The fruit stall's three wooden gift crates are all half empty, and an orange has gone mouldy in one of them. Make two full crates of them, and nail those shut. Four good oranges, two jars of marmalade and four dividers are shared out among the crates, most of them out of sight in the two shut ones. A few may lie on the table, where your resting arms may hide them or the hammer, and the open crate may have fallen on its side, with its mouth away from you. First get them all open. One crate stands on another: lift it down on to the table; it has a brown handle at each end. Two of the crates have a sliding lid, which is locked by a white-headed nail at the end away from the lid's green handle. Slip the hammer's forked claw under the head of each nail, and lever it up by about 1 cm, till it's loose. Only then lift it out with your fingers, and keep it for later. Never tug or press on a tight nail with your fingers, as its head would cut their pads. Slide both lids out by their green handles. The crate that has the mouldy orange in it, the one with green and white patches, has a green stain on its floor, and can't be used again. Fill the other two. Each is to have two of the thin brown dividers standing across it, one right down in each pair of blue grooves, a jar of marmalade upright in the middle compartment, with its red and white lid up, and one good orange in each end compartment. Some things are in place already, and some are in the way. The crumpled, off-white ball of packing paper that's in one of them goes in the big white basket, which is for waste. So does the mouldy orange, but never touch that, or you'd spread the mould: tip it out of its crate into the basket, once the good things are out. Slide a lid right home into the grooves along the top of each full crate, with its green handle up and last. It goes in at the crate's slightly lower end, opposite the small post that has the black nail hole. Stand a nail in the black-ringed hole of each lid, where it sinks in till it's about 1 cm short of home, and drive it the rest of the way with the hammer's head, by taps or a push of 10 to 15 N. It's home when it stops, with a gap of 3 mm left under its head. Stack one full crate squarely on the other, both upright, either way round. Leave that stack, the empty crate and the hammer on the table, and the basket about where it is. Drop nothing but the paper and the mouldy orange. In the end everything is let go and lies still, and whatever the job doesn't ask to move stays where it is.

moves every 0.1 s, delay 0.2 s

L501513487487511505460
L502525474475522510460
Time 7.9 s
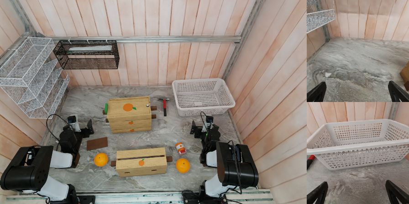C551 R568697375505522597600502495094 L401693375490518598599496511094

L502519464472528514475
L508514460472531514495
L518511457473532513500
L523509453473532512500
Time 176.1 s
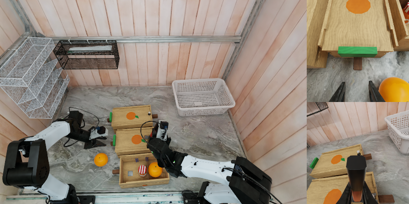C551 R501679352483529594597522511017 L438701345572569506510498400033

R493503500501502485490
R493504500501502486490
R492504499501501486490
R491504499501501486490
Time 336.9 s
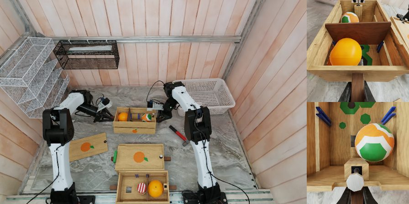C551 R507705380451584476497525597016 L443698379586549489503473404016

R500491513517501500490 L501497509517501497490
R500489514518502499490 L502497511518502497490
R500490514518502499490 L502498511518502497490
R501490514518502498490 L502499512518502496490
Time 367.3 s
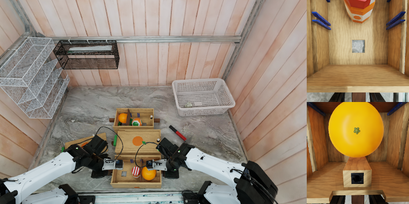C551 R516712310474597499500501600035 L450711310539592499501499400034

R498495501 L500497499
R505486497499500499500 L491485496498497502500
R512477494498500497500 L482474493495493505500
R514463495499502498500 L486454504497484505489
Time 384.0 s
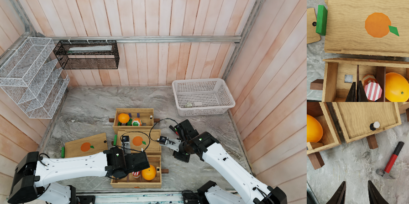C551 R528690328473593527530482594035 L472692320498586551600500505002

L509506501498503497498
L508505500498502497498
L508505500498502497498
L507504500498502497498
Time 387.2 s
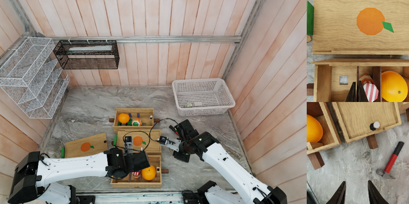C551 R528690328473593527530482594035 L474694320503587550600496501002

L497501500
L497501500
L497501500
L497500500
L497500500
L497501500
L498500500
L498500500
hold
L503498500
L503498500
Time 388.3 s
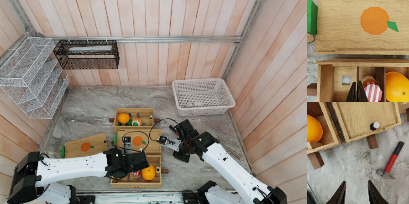C551 R528690328473593527530482594035 L473695320501587550600498502002

L503498500
L504500500
L506501500500500500498
L506502500
L506504501500500501498
L505504501500500502498
L505505500
L505505500499500502498
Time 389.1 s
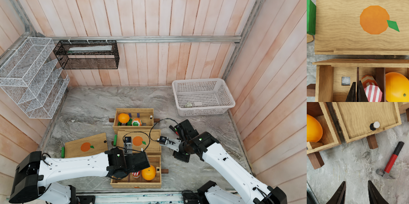C551 R528690328473593527530482594035 L473696320499587549600500502002

L504504501
L504506501
L503507500501500498498
L503511500502499495498
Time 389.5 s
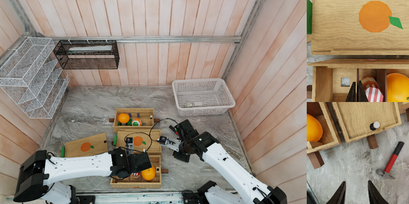C551 R528690328473593527530482594035 L474698320497587549600503501002

L502514500502499494498
L503509500502499494498
L504505500502500494498
L505503501501500495498
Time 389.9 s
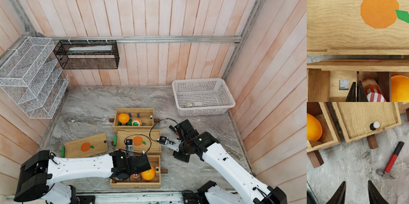C551 R528690328473593527530482594035 L473703320498587549600502502002

L505504501501500495498
L506505501501500496498
L506504501501500496498
L506504501501499496498
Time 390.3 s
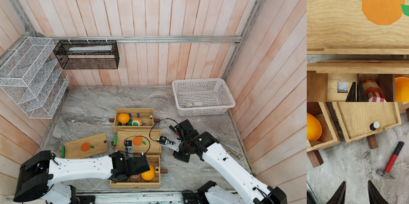C551 R528690328473593527530482594035 L473705320499587550600501501002

L506505500501499496498
L506505500501499496498
L506505501501499496498
L505504500501499496498
L506504500501499496498
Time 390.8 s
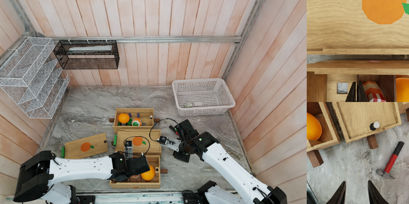C551 R528690328473593527530482594035 L473705320499587550600500501002

L506504500500499496498
L506504500500499497498
L506504500500499497498
L506504500500499497498
L505504501500499497498
L504504500
L504504500
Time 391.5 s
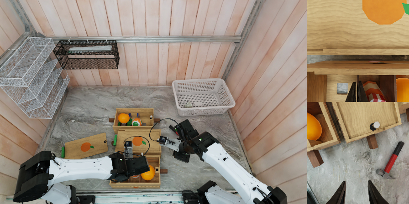C551 R528690328473593527530482594035 L473705320499586550600500501002

L505503499
L504503499
L505503499
L504503500
L504503500
L504503499
L505503499
L505503499
L505503499499500498514
L505503499499500498510
L505501499499500497506
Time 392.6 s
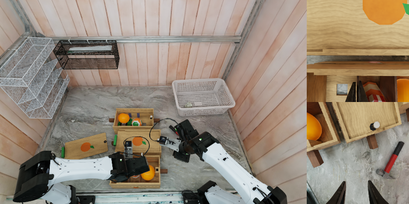C551 R528690328473593527530482594035 L473706321500586551600500501005

L508497500499500496500
L507497500499500496500
L506497499499500497500
L506497499499500497500
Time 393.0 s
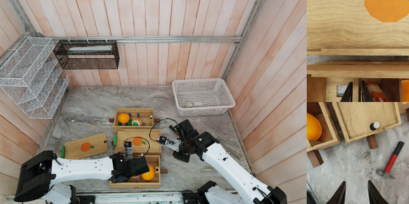C551 R528690328473593527530482594035 L472707321499586551600500501012

L501484497498501500500
L497471496497503503500
L497458498497510507500
L495451501497517510500
L493453513496526514500
L488457525494532517500
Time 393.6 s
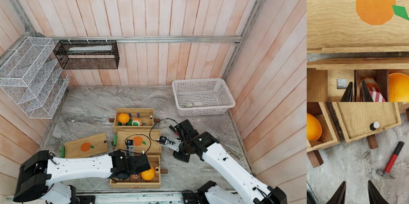C551 R528690328473593527530482594035 L475698319502589546600501495012

L481466542493536520500
L479471551493540520500
L478480559493542519500
L479487564493543519500
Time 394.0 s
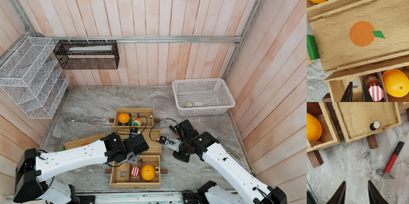C551 R528690328473593527530482594035 L473685332504591541594510469012

L480493566494543517500
L482495568494543514500
L483499568495544512500
L483501569496544511500
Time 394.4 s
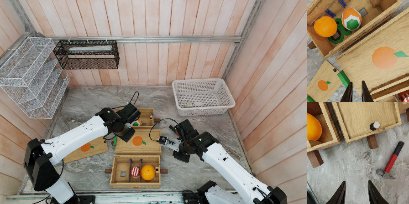C551 R528690328473593527530482594035 L466683355503594534577519439012

L485507568499545510500
L486510567500546509500
L488516558501544508500
L489520552502542508500
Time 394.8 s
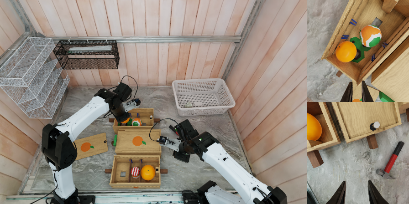C551 R528690328473593527530482594035 L460685379507595530548523415012

L493521532502536507500
L497518520503530505500
L500512509502522503500
L500510505502516502500
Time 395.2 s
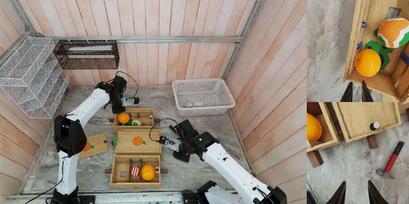C551 R528690328473593527530482594035 L456692392510596527515525404012

L498509503501510501500
L497508501500506501500
L497504502500503501500
L498502502
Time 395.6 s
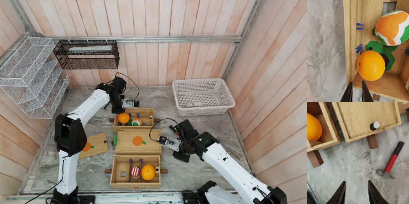C551 R528690328473593527530482594035 L456694392513595527503527404012

L498502502
L498502502
L498502501
L498502501
